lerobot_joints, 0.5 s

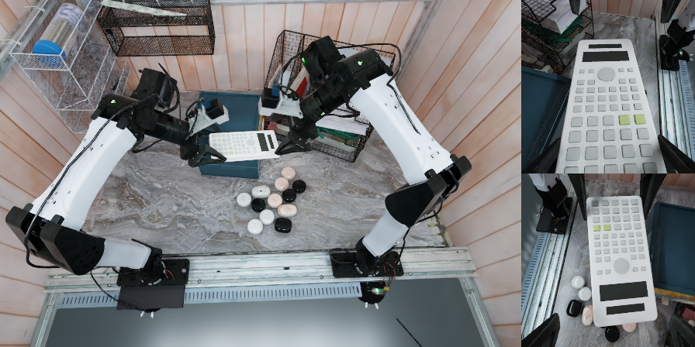R joints 31 93 111 -84 -36 -55, 241 -53 326, -2 68 -73, 100 6 2, 97. L joints -23 77 85 -67 41 47, 234 90 297, 10 -75 -65, -99 -14 2, 82. Camera -180 -6 844, 52 -1 -86, -3 -100 -1
{"right_j1.pos": 30.9, "right_j2.pos": 93.3, "right_j3.pos": 111.3, "right_j4.pos": -83.7, "right_j5.pos": -35.8, "right_j6.pos": -55.3, "right_grip.pos": 100, "left_j1.pos": -22.6, "left_j2.pos": 77.2, "left_j3.pos": 84.6, "left_j4.pos": -66.8, "left_j5.pos": 41.0, "left_j6.pos": 46.7, "left_grip.pos": 84}

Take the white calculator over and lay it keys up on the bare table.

{"right_j1.pos": 27.1, "right_j2.pos": 86.5, "right_j3.pos": 105.6, "right_j4.pos": -81.4, "right_j5.pos": -35.5, "right_j6.pos": -47.7, "right_grip.pos": 100, "left_j1.pos": -6.5, "left_j2.pos": 64.3, "left_j3.pos": 76.8, "left_j4.pos": -71.7, "left_j5.pos": 44.9, "left_j6.pos": 48.8, "left_grip.pos": 42}
